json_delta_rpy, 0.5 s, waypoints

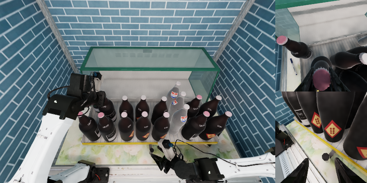R 88 -45 138, 55 69 -46, 70 -69 -20, 55. L 306 235 332, 70 -16 -70, -23 -97 0, 32. Camera -61 61 798, 65 -2 -76, -1 -100 1

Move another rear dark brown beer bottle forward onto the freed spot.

{"right": {"position": {"x": -0.8, "y": 0.2, "z": -0.4}, "rotation": {"roll": -0.7, "pitch": -0.1, "yaw": 0.1}}, "left": {"position": {"x": 23.9, "y": -7.0, "z": 3.8}, "rotation": {"roll": -0.6, "pitch": -4.1, "yaw": -0.3}, "grip": 0.00}}
